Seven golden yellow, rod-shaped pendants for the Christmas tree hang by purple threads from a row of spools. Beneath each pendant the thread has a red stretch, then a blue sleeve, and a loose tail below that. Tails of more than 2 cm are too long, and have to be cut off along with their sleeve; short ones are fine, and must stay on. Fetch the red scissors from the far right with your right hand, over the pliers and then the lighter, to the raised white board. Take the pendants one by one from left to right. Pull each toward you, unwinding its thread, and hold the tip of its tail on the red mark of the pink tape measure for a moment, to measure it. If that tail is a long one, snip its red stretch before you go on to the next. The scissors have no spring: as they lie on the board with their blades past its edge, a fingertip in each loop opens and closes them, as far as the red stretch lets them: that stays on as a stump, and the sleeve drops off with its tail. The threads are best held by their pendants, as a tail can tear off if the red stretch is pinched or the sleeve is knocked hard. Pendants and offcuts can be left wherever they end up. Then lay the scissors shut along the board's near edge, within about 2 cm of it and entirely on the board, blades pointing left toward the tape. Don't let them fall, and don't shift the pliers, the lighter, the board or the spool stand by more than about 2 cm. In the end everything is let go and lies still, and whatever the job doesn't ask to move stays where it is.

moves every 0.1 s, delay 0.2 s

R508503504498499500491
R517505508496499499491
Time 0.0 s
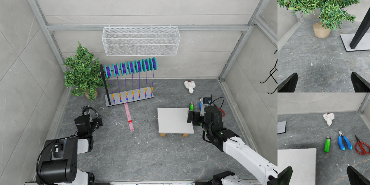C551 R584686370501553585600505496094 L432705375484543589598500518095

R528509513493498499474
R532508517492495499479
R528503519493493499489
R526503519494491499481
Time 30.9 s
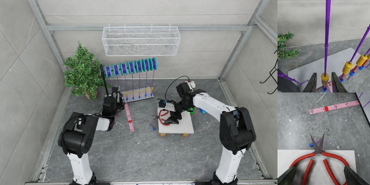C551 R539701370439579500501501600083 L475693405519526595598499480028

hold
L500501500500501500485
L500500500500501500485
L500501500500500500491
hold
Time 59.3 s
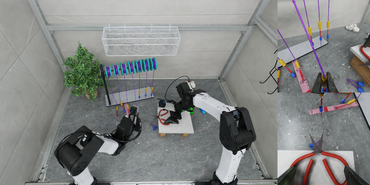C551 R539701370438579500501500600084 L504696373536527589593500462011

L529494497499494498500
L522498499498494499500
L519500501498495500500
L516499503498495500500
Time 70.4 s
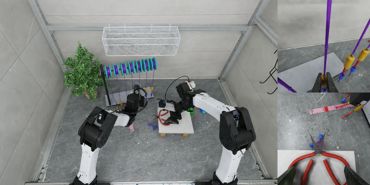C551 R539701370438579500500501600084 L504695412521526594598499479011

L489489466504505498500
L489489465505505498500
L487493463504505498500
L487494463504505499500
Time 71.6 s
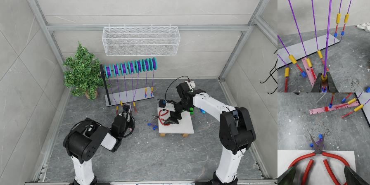C551 R539701370438579500500501600084 L492704380531527591595498468011

L498498495
L499500497
L499503497
L499507497
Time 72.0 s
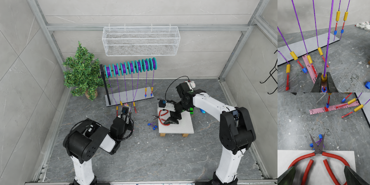C551 R539701370438579500500501600084 L491704378532526591595498468011

L499508497
L499506497
L499504497
L499504496
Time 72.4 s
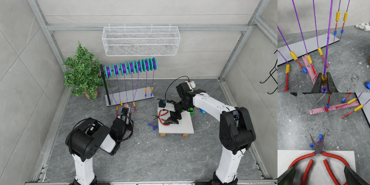C551 R539701370438579500500501600084 L491705378532525591595498468011

L499505496
L499504497
L500504498
L500503499
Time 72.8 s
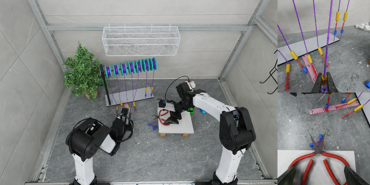C551 R539701370438579500500501600084 L491705378532525591595498467011

L500502499
L500502499
L500502499
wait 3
L504497505
L508492511
L517493523
L523493533
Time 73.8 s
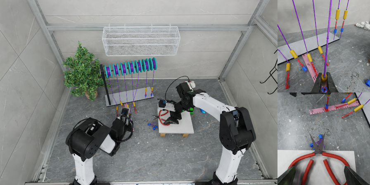C551 R539701370438579500500501600084 L491706378532526591594499467011

L521496531
L521504528
L522506528
L522505528
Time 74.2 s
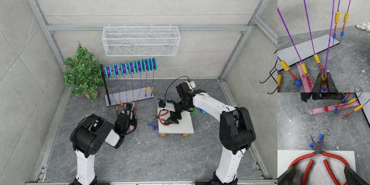C551 R539701370438579500500501600084 L497706387532527591594499467011

L518507525
L510503515501498499518
L505498509501498499518
L503493505502498498512
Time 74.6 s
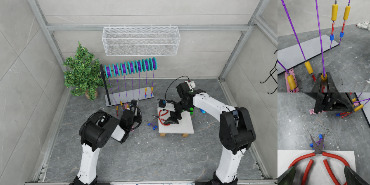C551 R539701370438579500500501600084 L502710393533527590594499466011

L503491505503498498500
L503491505503498498500
L503491505503498498500
L507485507502498498500
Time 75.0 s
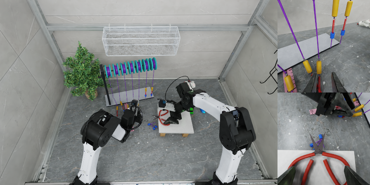C551 R539701370438579500500501600084 L503711394533528590594499466028

L509480508
L516472515
L520464522
L520459528
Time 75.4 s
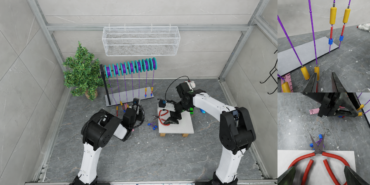C551 R539701370438579500500501600084 L505709396532526591594499467028

L517459530
L511467527
L508474526
L505481522
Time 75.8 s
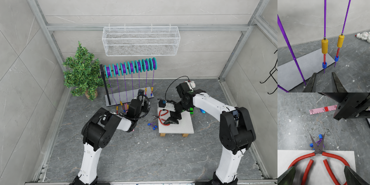C551 R539701370438579500500501600084 L513698406532524592594499467028

L504487520
L499498512496500501500
L496507507496500502500
L494512503496500502500
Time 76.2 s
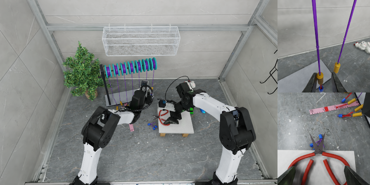C551 R539701370438579500500501600084 L517688413532522592594498467028

L495510502497500501500
L495506503
L496504503
L496503502
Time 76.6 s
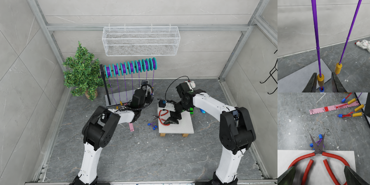C551 R539701370438579500500501600084 L517690414532525592595499468028

L499502501
hold
hold
hold
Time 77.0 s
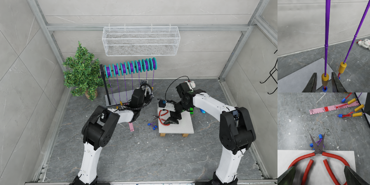C551 R539701370438579500500501600084 L515691415531526591595499468028

hold
hold
L500499500500500500485
L500499500500500500485
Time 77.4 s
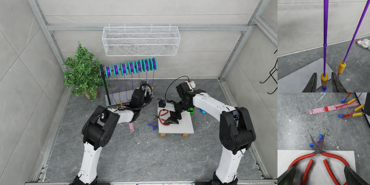C551 R539701370438579500500501600084 L515691415532526591595499468028

L500499500500500500492
hold
hold
hold
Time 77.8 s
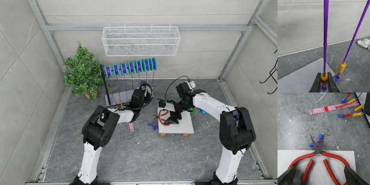C551 R539701370438579500500501600084 L515691415532526591595499468014

L500499500500500500494
L500499500500500500494
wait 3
L494500491
L488501483
L480503471
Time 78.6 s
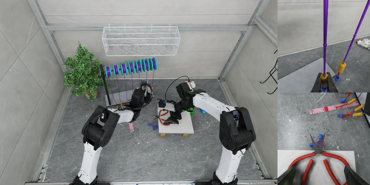C551 R539701370438579500500501600084 L515691415532526591595499468010

L475498463
L474490463503500498500
L473485464505500497500
L473486465505500497500
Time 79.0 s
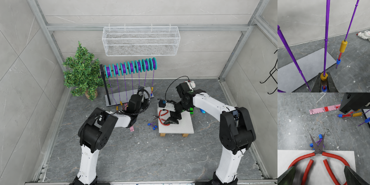C551 R539701370438579500500501600084 L510697406531531590594500467010

L472488463505500497500
L480490474504500498500
L480491473504500498500
L479493472504500499500
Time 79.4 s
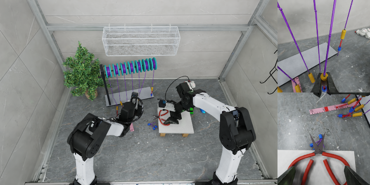C551 R539701370438579500500501600084 L502696394532529590594499467010

L476495467503500499500
L480493474503500499500
L484494479503500499500
L486497482503500500500
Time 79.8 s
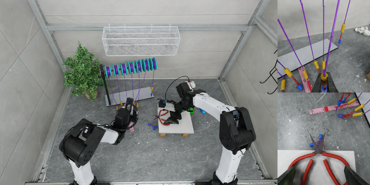C551 R539701370438579500500501600084 L497696386532529590594498467011

L486499482
L487498484
L489496488
L492498491
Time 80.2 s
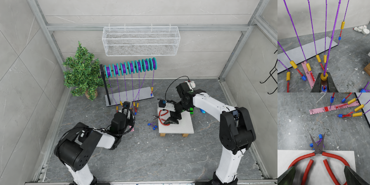C551 R539701370438579500500501600084 L494697381533528590594498467011

L493501494
L494504494
L494508494
L494511495
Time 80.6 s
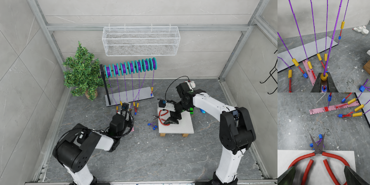C551 R539701370438579500500501600084 L492697379533526591594498467011

L494510495
L494507495
L494506495
L494506495
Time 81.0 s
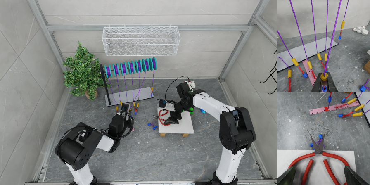C551 R539701370438579500500501600084 L492698379533525591594497466011

L494506494
L495506496
L497505497
hold
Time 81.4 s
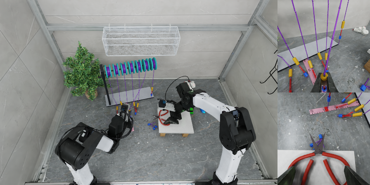C551 R539701370438579500500501600084 L491698378533524591594497467011

hold
hold
hold
L503492499
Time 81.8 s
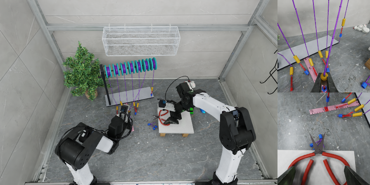C551 R539701370438579500500501600084 L491699377533526591594499467011

L506484498
L520481494
L533478492
L534481493
L534484493500498498500
L533486494500496497500
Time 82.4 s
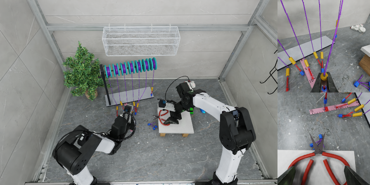C551 R539701370438579500500501600084 L497697375534527590593500464011

L534485494501496496500
L539487493501497496500
L536492495500496497500
L529494498499495498500
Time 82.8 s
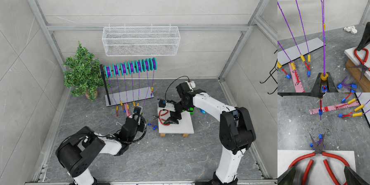C551 R539701370438579500500501600084 L509694371536526590593500463011

L525494500500495498500
L521494502500496498500
L520494502500497498500
L517494502500497498500
